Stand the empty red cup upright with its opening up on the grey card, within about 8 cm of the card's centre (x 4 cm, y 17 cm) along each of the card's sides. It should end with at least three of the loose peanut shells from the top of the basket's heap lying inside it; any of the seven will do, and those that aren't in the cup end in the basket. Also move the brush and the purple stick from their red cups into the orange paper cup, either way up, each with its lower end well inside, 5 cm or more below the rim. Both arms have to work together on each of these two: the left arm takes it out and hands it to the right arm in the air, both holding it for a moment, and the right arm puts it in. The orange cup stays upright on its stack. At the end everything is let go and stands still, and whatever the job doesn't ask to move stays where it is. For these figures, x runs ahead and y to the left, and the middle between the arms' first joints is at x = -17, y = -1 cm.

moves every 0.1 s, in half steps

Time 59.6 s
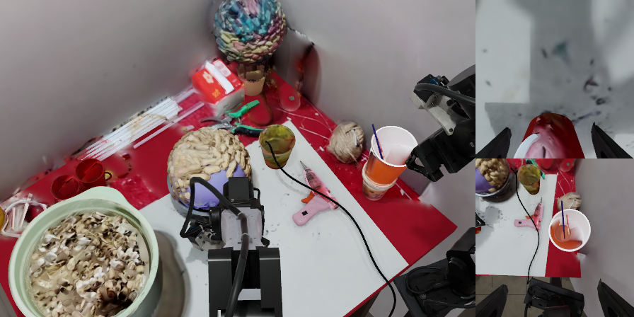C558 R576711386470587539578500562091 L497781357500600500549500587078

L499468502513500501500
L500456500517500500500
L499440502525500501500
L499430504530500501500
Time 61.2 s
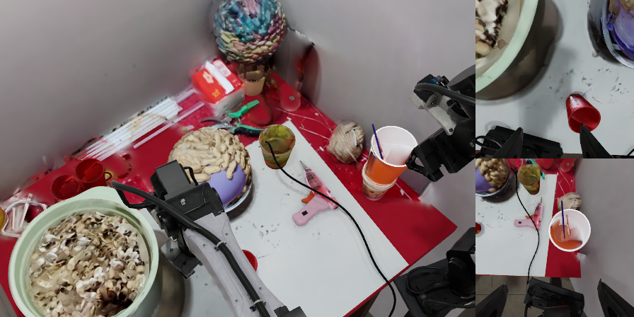C558 R576711386470587539578500562091 L475750353496599513570493571052

L442486512500540511490
L438486515500540511490
L426486514499538513490
L413488513499538513490
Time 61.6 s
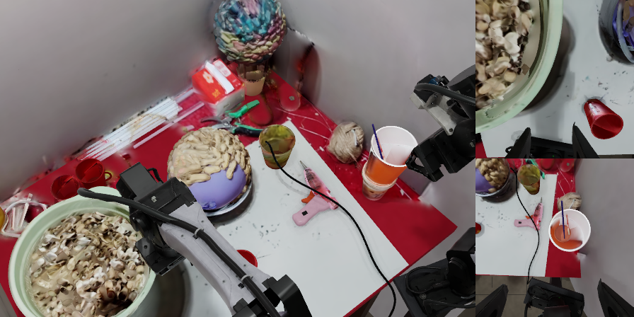C558 R576711386470587539578500562091 L465750352495599511579497561037

L410490510499540514490
L406490509498542516493
L410490510496540516500
L430488509497534514500
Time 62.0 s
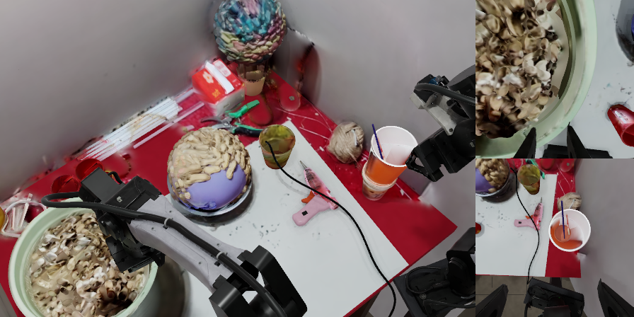C558 R576711386470587539578500562091 L452751352494599510587501549028

L439488508498530512500
L441486507498526512500
L443488508498522512500
L448488508498520512500
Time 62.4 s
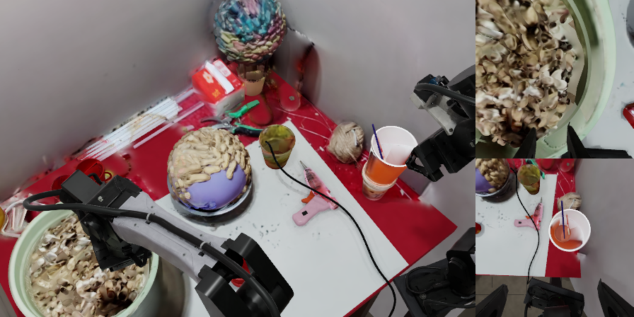C558 R576711386470587539578500562091 L446751352493599509591503541028

L454488508498518512500
L458488507499514513500
L463488507500512511500
L463488507498512510500
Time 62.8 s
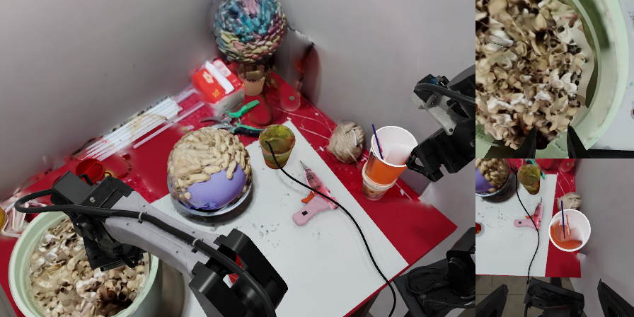C558 R576711386470587539578500562091 L443751352492599509593505536028

L460488508498512510500
L463488507498510510500
L467488507498508510500
L473486509501508509500
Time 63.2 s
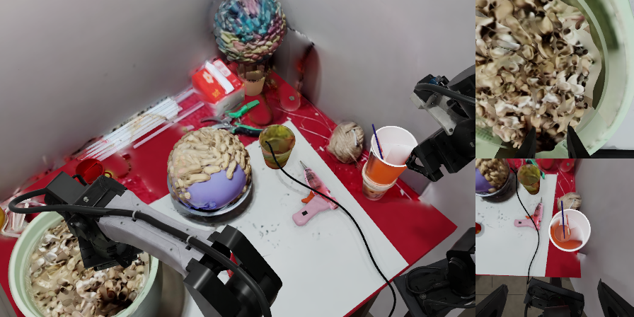C558 R576711386470587539578500562091 L440751352491599508594506533028

L476488508501506509500
L477488508501504509500
L479488509501504509500
L479488509502504507500
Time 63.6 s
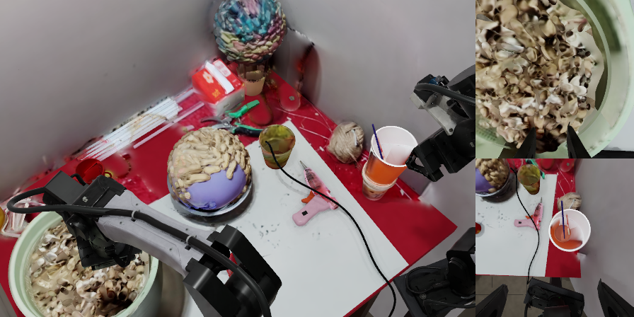C558 R576711386470587539578500562091 L439751352490599508594507533028

L484490507500504506500
L490494505
L495498502
hold
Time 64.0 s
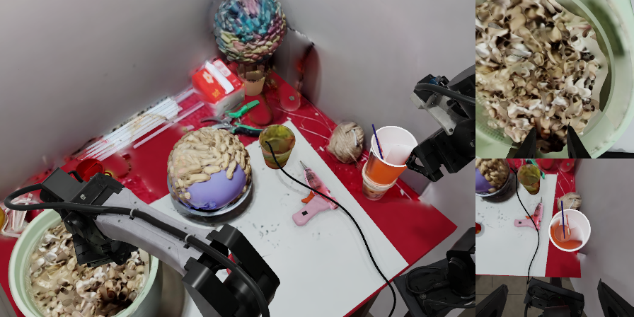C558 R576711386470587539578500562091 L437750353488599508595509531028

hold
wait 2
L499510502498504495500
L497520501495506492500
L498532499492510488500
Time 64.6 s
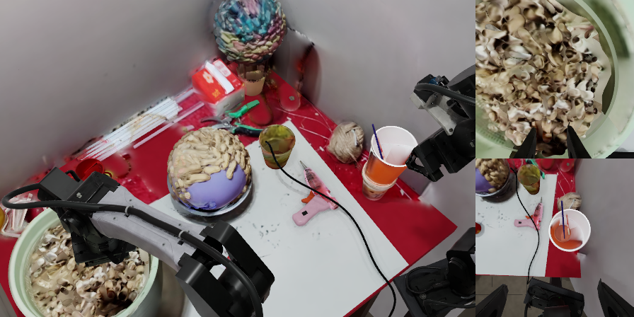C558 R576711386470587539578500562091 L436752353490599507595508529028

L501534496492510488500
L500530496492510488500
L500524496493508491500
L500520496495504492500
